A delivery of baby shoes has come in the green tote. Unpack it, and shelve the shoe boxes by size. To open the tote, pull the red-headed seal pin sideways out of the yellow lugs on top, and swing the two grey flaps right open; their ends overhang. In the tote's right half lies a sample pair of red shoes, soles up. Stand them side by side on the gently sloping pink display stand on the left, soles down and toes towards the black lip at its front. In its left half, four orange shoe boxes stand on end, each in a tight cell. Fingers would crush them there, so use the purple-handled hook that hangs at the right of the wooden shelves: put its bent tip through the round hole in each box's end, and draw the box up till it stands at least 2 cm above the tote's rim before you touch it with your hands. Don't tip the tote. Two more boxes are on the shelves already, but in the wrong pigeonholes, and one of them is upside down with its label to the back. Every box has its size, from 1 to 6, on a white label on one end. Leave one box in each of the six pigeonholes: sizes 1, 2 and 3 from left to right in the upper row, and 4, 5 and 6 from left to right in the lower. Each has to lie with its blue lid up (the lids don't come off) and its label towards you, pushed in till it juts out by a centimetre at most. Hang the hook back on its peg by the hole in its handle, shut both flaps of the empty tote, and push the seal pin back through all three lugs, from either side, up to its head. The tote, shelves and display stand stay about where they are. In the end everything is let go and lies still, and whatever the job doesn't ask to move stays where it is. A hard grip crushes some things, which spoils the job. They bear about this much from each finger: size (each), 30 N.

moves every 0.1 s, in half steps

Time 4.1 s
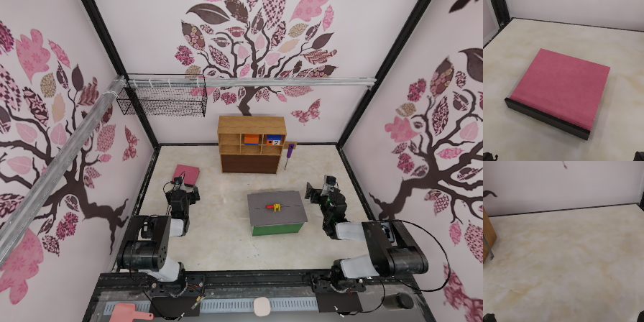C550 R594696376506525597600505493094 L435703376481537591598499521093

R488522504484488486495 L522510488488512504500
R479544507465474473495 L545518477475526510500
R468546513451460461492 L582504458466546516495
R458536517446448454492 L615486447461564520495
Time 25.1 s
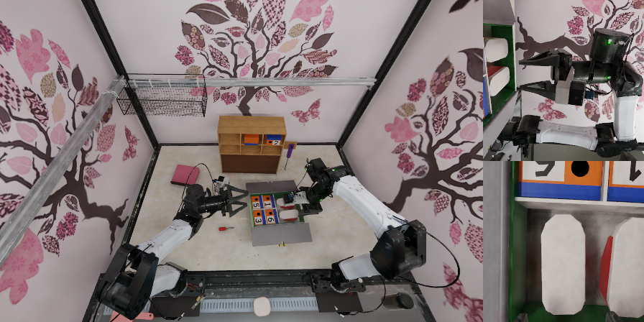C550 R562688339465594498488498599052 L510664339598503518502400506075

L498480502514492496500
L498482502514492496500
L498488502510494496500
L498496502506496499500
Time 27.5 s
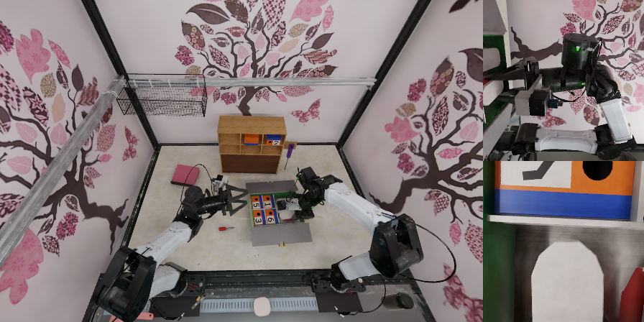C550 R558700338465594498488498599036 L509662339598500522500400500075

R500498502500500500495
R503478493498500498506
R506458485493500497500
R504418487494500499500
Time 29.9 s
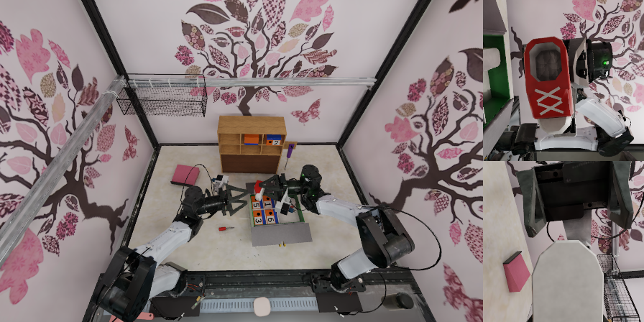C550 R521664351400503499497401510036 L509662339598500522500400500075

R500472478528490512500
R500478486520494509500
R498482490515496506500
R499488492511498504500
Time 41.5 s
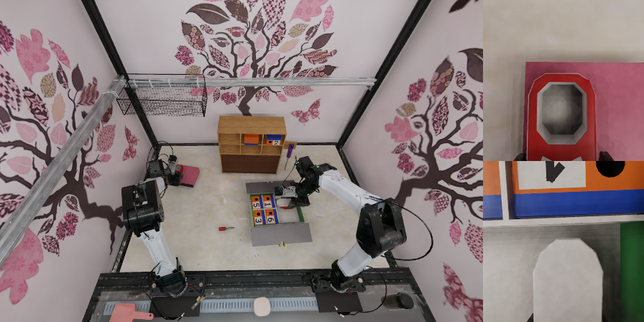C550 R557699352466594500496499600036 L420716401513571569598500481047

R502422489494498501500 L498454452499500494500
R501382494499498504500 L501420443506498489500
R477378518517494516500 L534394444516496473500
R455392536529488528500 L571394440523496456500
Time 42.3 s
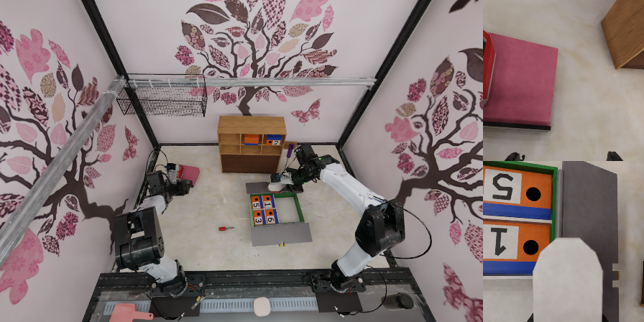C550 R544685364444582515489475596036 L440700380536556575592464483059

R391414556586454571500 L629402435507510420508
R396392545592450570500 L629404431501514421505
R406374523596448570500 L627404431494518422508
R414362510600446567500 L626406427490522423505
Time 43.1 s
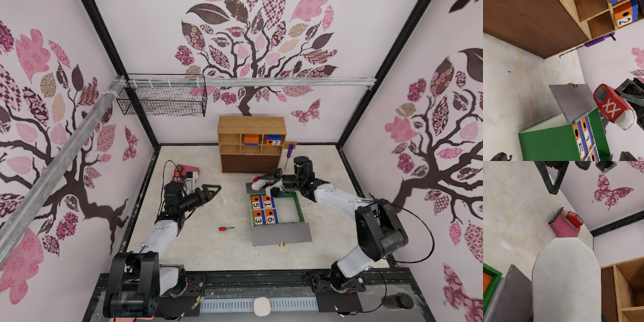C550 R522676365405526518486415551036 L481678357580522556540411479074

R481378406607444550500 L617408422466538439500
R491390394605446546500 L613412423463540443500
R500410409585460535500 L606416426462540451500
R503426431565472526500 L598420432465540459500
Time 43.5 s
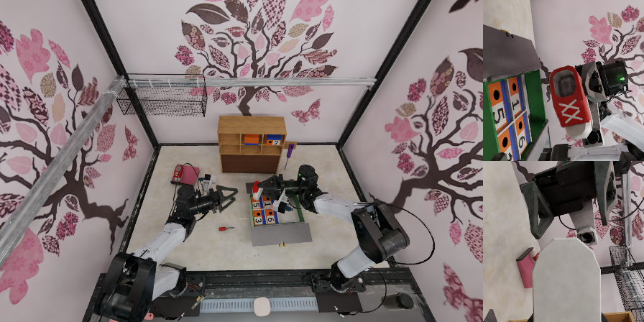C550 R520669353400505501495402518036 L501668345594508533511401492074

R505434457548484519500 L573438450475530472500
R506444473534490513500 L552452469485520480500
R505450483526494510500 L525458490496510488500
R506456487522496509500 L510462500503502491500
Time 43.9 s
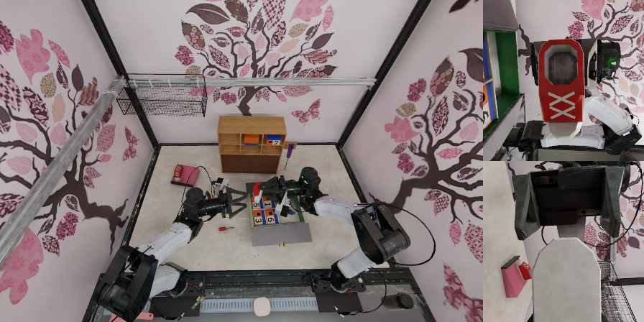C550 R520666350400501496498400508036 L509666338598503521503400503074

R504460489519498507500 L503466506505500493500
R504462489517498507500 L503470504505500495500
R505466491515500506500 L501470506505500495500
R503478495511500504500 L503472506508500497500
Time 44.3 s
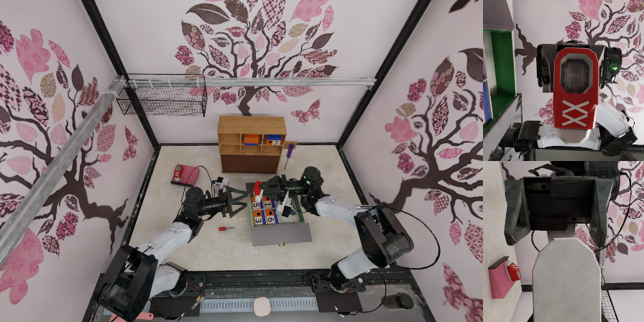C550 R520662349400499495501400501036 L509664339598502521501400503074

R502492500 L501476504506500497500
L500486502
R501504504 L500494500
R501506504 L500496498
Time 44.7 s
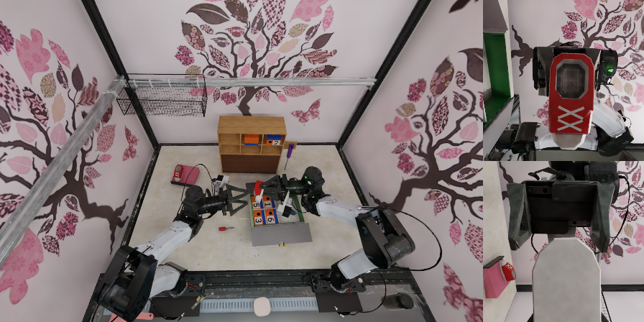C550 R520661349400498495502400499036 L510662339598501521501400501074

R501506504 L500496498
R501504504 L500496500
R498504502 L500496498
R498504502 L500496498
R498504502
R500504502
R500504502
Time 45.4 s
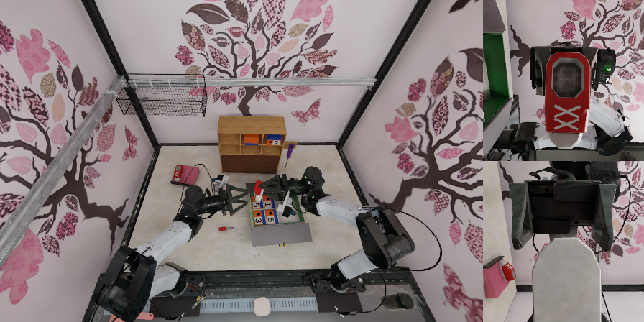C550 R520661349400498495502400499036 L510661339598500521500400500074

R500504500
R500504500
R498504500 L515498508502502500500
R500504502 L532496513504506501500
R500504502 L550496518504506501500
R500504502 L558502519502506502500
L551508514
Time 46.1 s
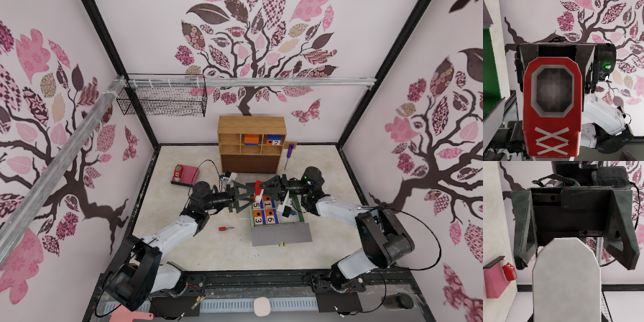C550 R520661349400498495502400499036 L517659340599500515500400499074

L541510514500500502500
L522510513
L510510515
L504510514
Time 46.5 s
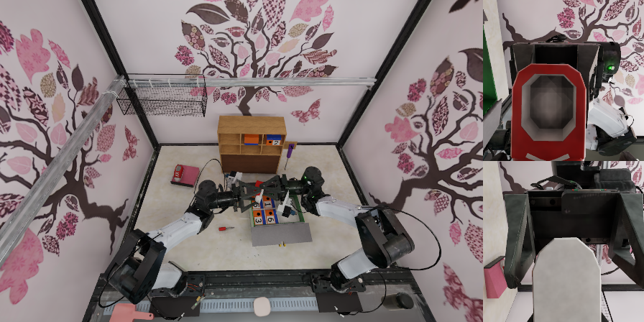C550 R520661349400498495502400499036 L521659340599500513500400499074

L504510512
L504510512500496502495
L504510512500496502495
L504510510500498502492
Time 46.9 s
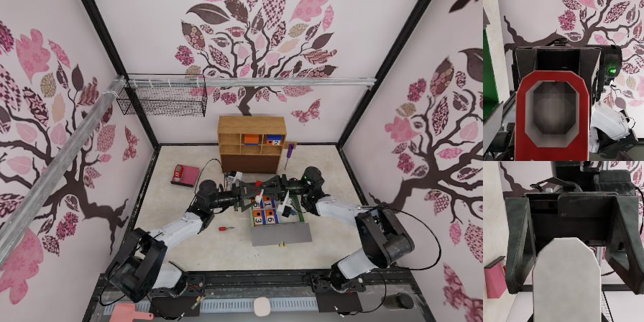C550 R520661349400498495502400499036 L521660341599501514501400500069

L501506506500498502492
L500502502500500500492
L500500500500500500492
L500500500500500500492
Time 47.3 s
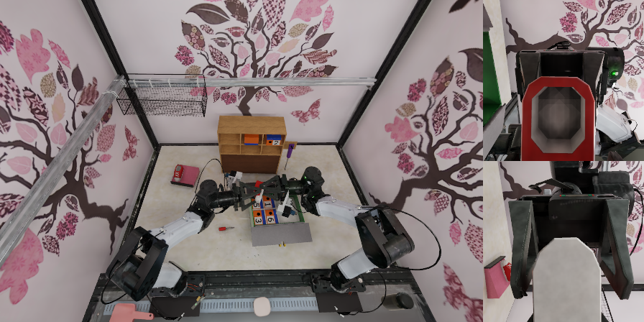C550 R520661349400498495502400499036 L521661341599501515501400499057

L500500500500500500492
L500500500500500500492
L500500500500500500492
L500500500500500500492
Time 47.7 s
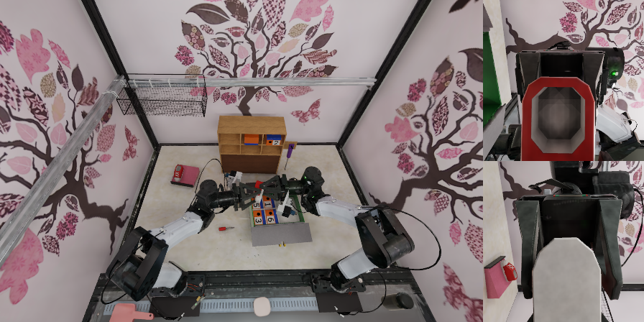C550 R520661349400498495502400499036 L521661341599501515501400499045

L500500500500500500492
L500500500500500500492
L500500498500500500492
L500496498502500500492
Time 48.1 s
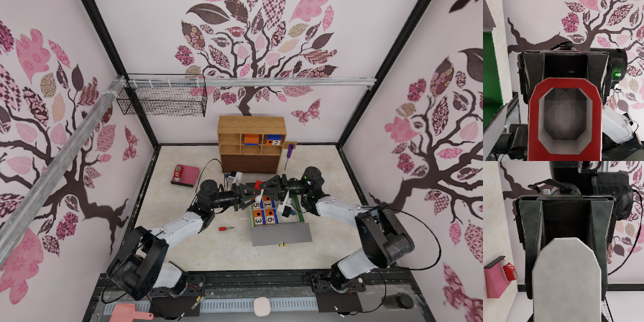C550 R520661349400498495502400499036 L521661342599502515502400500036

L500494498502500498492
L500494498502500498495
L500494498502500500495
L500494498502500498506
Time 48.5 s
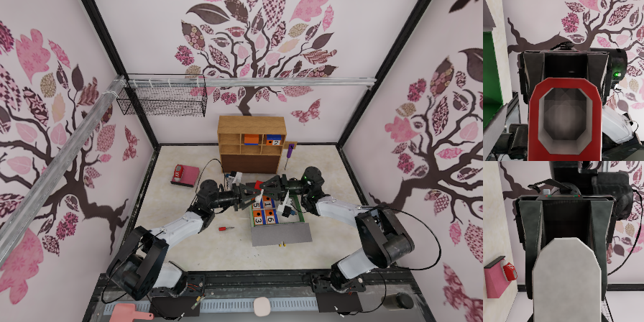C550 R520661349400498495502400499036 L521661342599502515502400500036

L500496498
L500496498
L500496498
L500496498
L500496498
L500496498
L500496498
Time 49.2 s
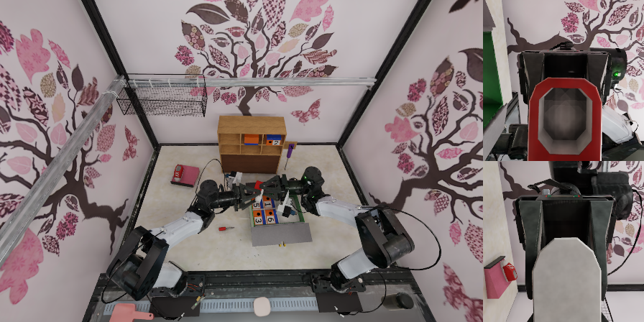C550 R520661349400498495502400499036 L521661341599501515501400500036

L500496500
L500496500
L500496500
L500496500
L500496500
R500500500500500500526
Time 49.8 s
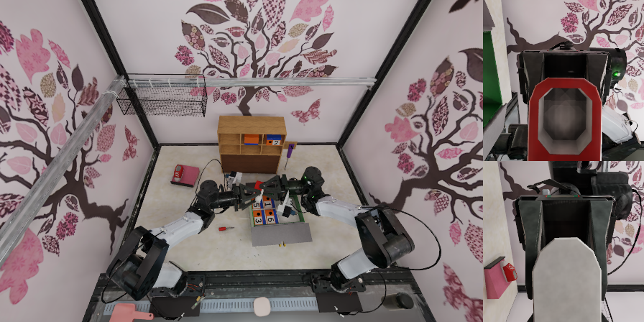C550 R520661349400498495502400499040 L521661341599501515501400500036

R500500500500500500526
R500500500500500500517
L498510502495500505500
L498514502493500505500
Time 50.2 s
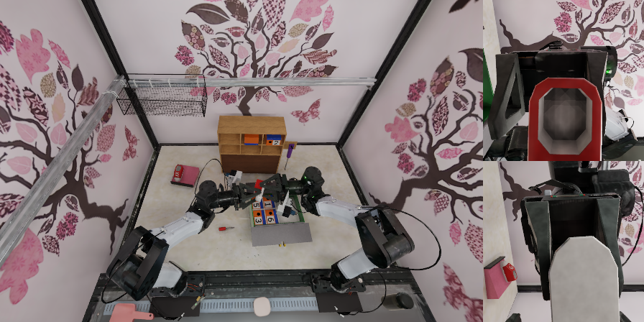C550 R520661349400498495502400499061 L521659341599498515499400497036

L498514500493500505500
R518500499498500498500 L481516497497500507500
R538500500496498499500 L461518494501502508500
R553500516484510499500 L427528514514488514500
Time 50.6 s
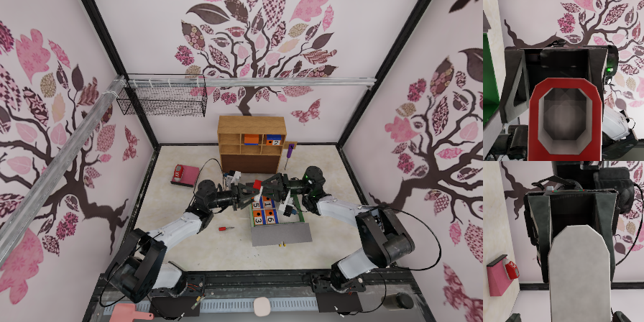C550 R522662349400499495501400500061 L520660341599500516500400498036

R559498527474522500500 L402544532524476521500
R536492535458538503500 L391564554532464533500
R513488542444550507500 L389578566535458543500
R498486553435560512505 L390584572537458553500
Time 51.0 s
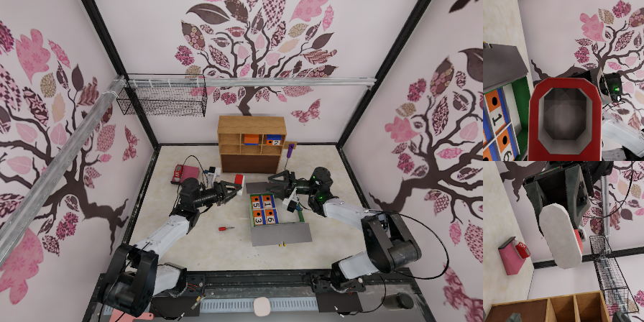C550 R529662356401499514503402520062 L501665352593509537516403482036

R493488560430566515505 L388588575535456557500
R494490564430570521505 L385588577532460564500
R498490565431574525500 L383580579531462570500
R503490566434576529500 L382574584528468574500
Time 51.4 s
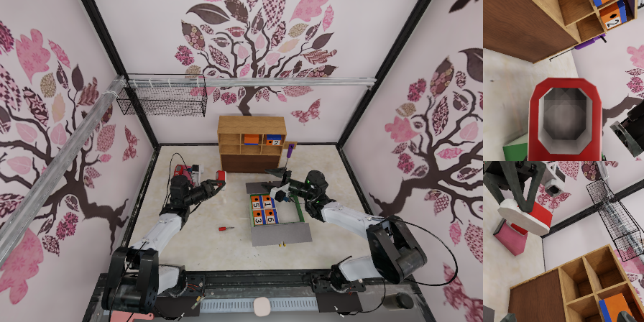C550 R525662363409502542520414547067 L482675364576525560548416474036

R505488568435576535500 L382574586523470579500
R509482567442578540506 L379578582515476583500
R509470569446580545506 L379580578509478584500
R509462569455582550505 L377578576503484585500
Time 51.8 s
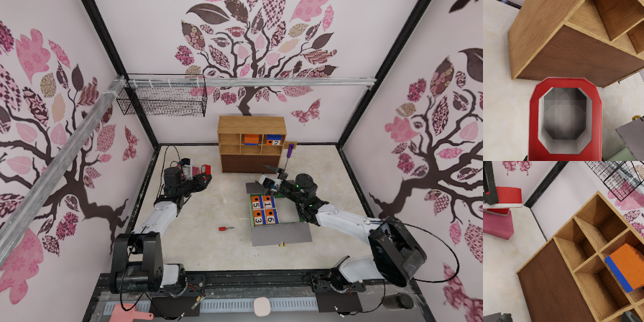C550 R523663368425508566544432558073 L467682376556541572575439476036

R511464571458582553500 L374578575498488587500
R511476569460582555500 L374576575492494586500
R513480567465584558500 L376576571485498585500
R512476563473584561500 L383572567482500578500
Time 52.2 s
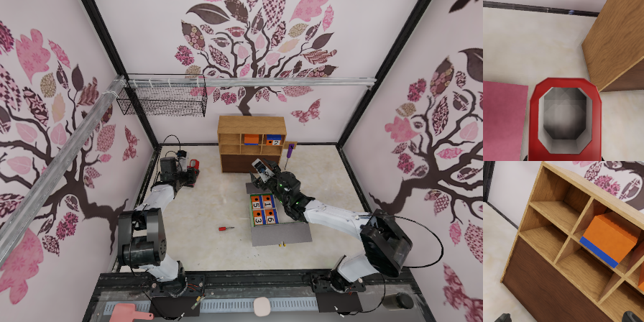C550 R519661378455511589579459545074 L446691392528561574596478482036

R513474559480584562500 L393570564481502570500
R511472555488582563500 L424578545486502549500
R508472551494580564500 L451588526488502528500
R505476556499568555500 L476590502488502512500
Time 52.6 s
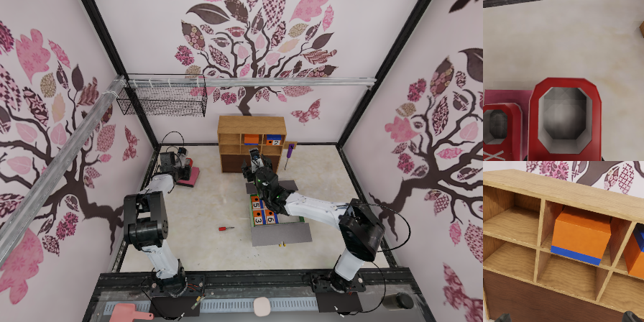C550 R516659387487511599598485515074 L436700400514570570598500481036

R506480560501556546500 L487582496490500504500
R507486570503534530500 L491560491494500501500
R504488576503516518500 L491542493
R511490569504510510500 L491530495
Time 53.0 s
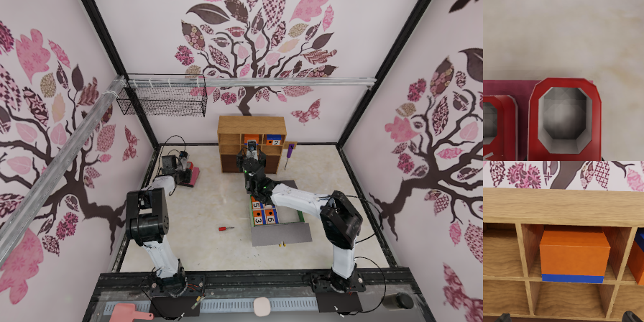C550 R514658397502510599600498498074 L435706400513571569598500481036

R516488560505508507500 L491526497
R508488535505504505500 L493528493
R499486516505500505500 L493530493494498501500
R497484507505500505500 L495528493494500499500
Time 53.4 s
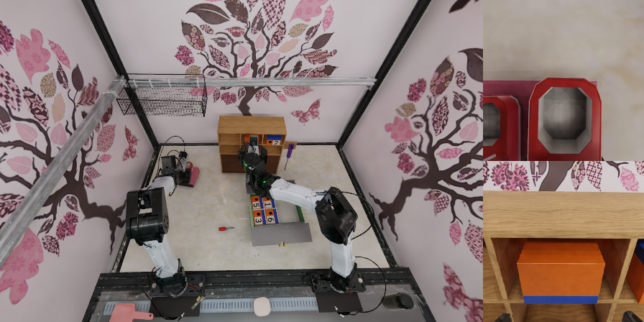C550 R516659403505510599600498495074 L434707400513571569598501481036

R497484507505500505500 L497522494
R497484507505500505500 L499510496
R497482507505500505500
R499484504505500505500 L504498499
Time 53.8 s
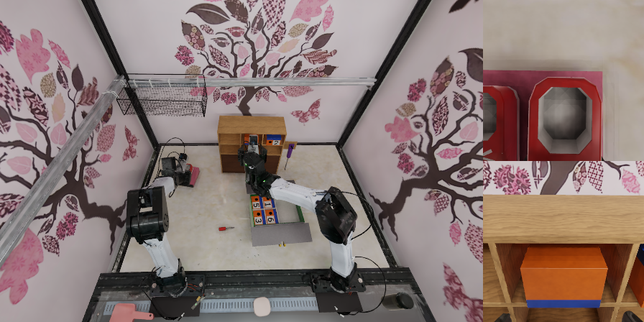C550 R516658403504509599600499496074 L434710399512573568598500482036

R499490504 L504496499
R500496502 L504496499
R500496502 L504496499
R502496502 L504496499
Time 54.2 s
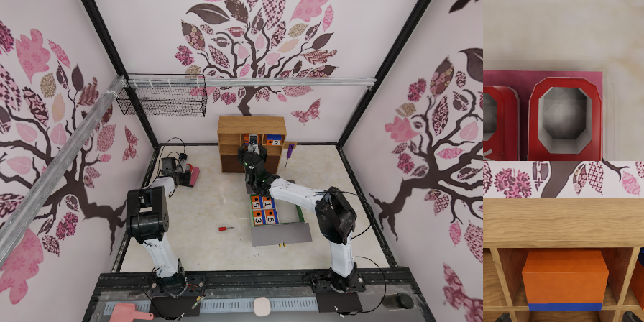C550 R516657403504508600600500496074 L434710399512573568598500482036

R502496502 L504496499
L502498500
L502496500
hold
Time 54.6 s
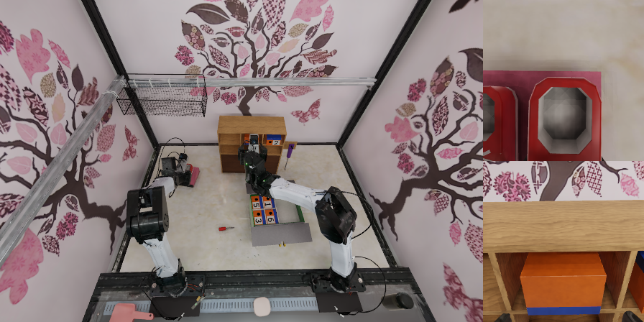C550 R516657403505508600600501495074 L434710399513573568598500481036

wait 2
R498504511498498498500
R496508523495496497500
R497510535
R500514538495496497500
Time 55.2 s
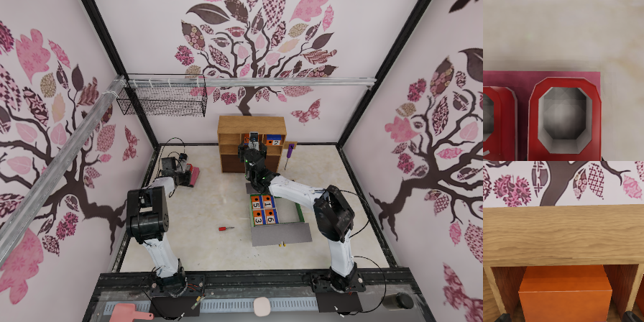C550 R516656407504507600600502496074 L434709399513572568598500481036

R500518538495498495500
R498516537495498495500
R499512531495500495500 L503514506498498502500
R500508526497500496500 L504532512496496503500
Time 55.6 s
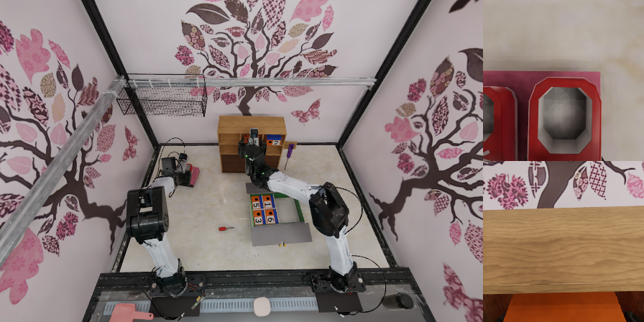C550 R516657413504507600600502496074 L434709399513572568598500481036

R503508516 L506544509494498503500
R501510508 L503556508492496503500
R498510502495500495500 L501548504494496501500
R498508500495500495500 L499532504
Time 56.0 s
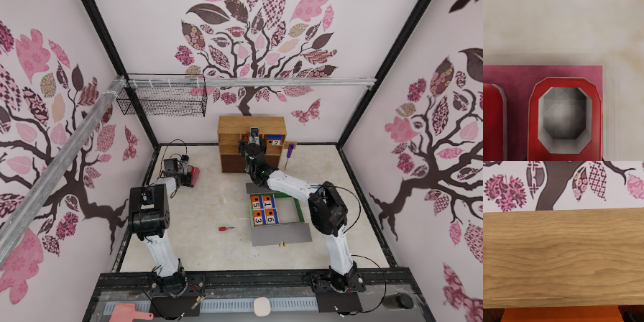C550 R516657415504507600600502495074 L435714399513574566598500481036

R498508500495500495495 L496522503498496502514
R500510500495500495495 L497520505498496502511
R500510500497500496492 L496522503496496503507
R498508500497500496492 L496524499494496501500
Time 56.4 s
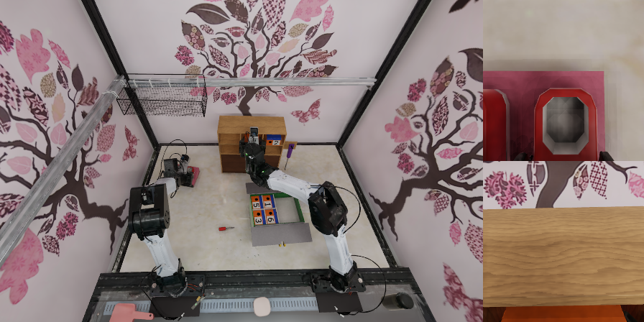C550 R516658415504508600600501496066 L435714400513573568598501481047

R500504500500500498492 L497526496494496501500
R500504500500500498492 L499520496494498501500
R500504500500500498495 L500512498
R500504500500500498495 L500504498
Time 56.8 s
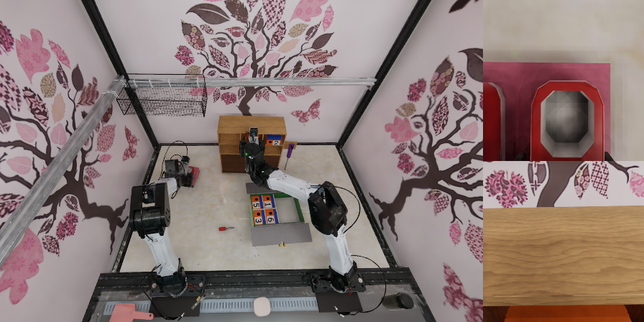C550 R516658415504508600600501496064 L434716400512574566598501482047

R500494486500502500506 L497490482498500498500
R500486474 L495478466495500497500
R502486439500504502500 L499450456498498490500
R505488406501506504500 L507416452505498483500
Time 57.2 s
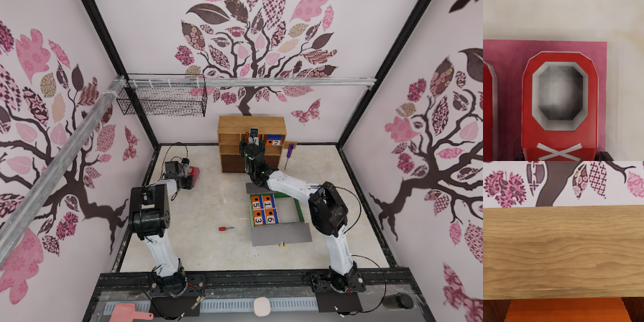C550 R516658414505508600600501495064 L435718396512576563598500482047

R504488376 L540386473520496458508
R499490365 L573380490526496437508
R497490367500500502500 L608388493523500415513
R498488371500498500500 L624386492521504403509
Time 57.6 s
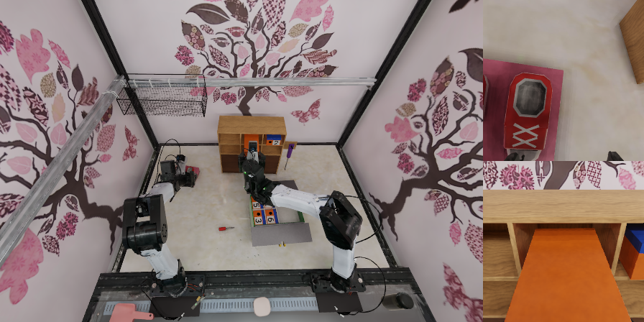C550 R515658395504509599600499496064 L441704393524566571597479487058

R496486385500482490500 L637374482516514398514
R494484400501468482500 L637360472514520397509
R503478420505450469500 L632354453506528400513
R506460436512436464500 L627354435499534403509
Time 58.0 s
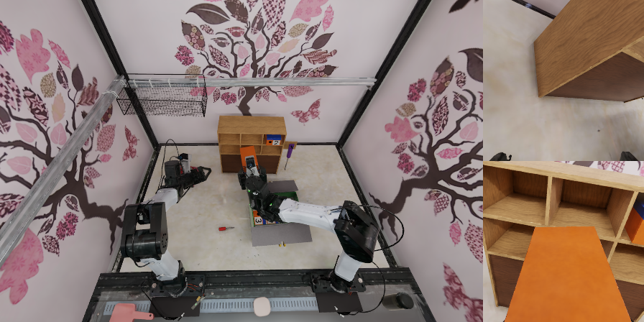C550 R514664377489515598597482514064 L463689389557542570572433482077

R507448440522426460500 L622362414489544409514
R507442444529422463500 L616366400484550413509
R503442441539418463500 L605378382478558425509
R498444436543416465500 L596386367473564431500
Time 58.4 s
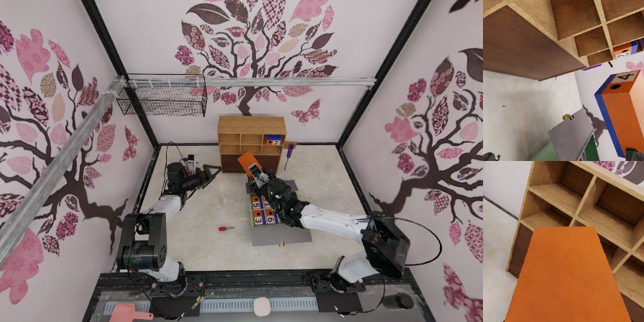C550 R518664371459517590580459544064 L480675376582519553534408480091

R495446430552416467500 L584396353469570444500
R496444426558416468500 L574408342464574453500
R498442423565416473500 L558424343464572467500
R500440421569416477500 L544438345466568479500
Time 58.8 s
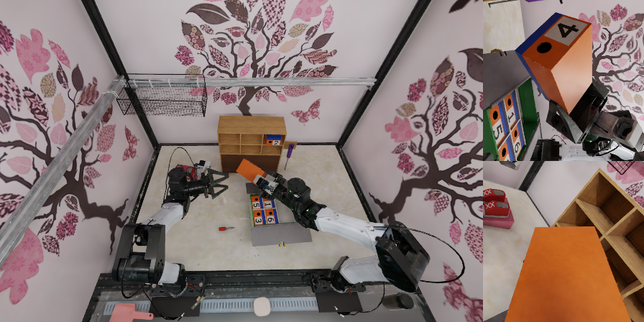C550 R521665365432515572549436560064 L491664356597504522506400493093

R501440421576416480500 L527456380478552487500
R503444417578418481500 L516468412487536494500
R506448414583418485500 L508480448495522497500
R508452412585420488500 L503482467500514498500
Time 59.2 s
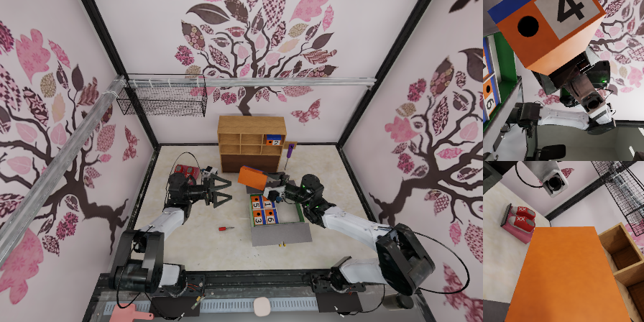C550 R524663359412509547519416551064 L495661345600501506501400503093

R510456411588422492500 L500484478506508499500
R512468413588424494500 L499486482506506499500
R514482421582428495500 L499490484506504501500
R517490428579432498500 L499490484506504501500
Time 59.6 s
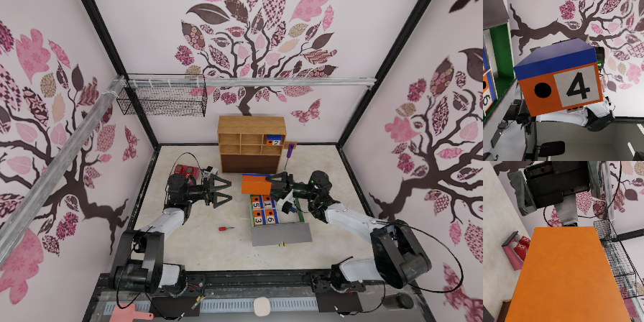C550 R526662352401501517503403523064 L495660344600500504500400502093

R514486447561448500500 L498492488504504501500
R510480464547464503500 L499496492
R506472475531478503500
R505474481521488503500
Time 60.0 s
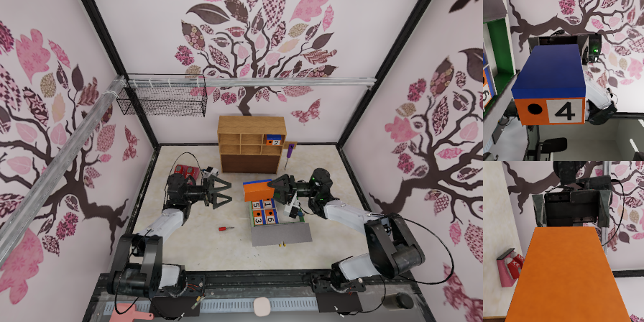C550 R528662348400500500500400505064 L495659343600501502501400501093

R502478486514492502500
R502482489509496503500 L500496502
R503482491507496503500 L500494502
R503482491505498503500 L500494502
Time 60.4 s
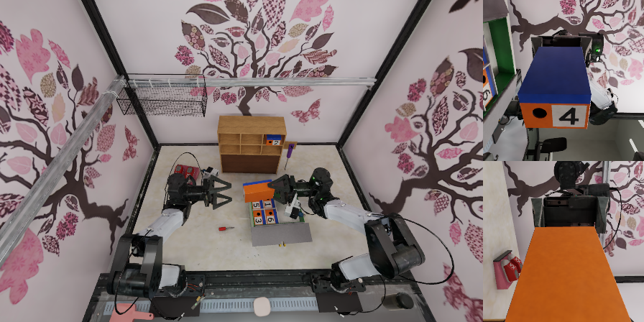C550 R528661348400500499500400502064 L495660343600501502501400502093

R503482493 L500494502
R503484495 L500494502
R501486496 L500496502
R501490496 L500496502
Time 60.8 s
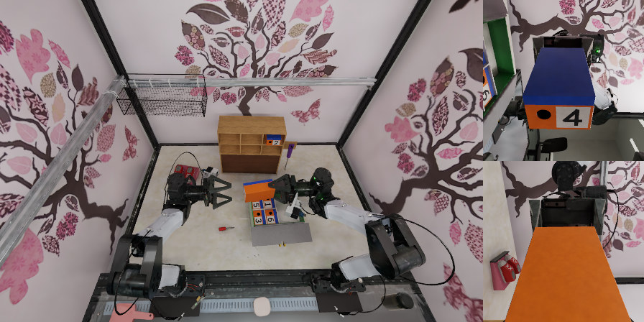C550 R528660347400499498501400501064 L495659343600501502501400501093

R500494498
hold
hold
hold
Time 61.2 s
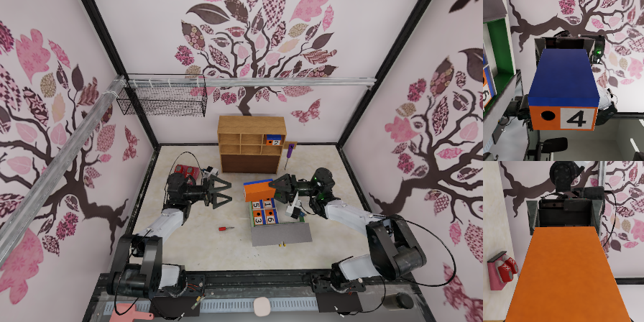C550 R528659347400498498502400500064 L495659343600501502501400501093

hold
L515502508502492500500
L530504513502484500500
L553502512502482500500
L565504512502480500500
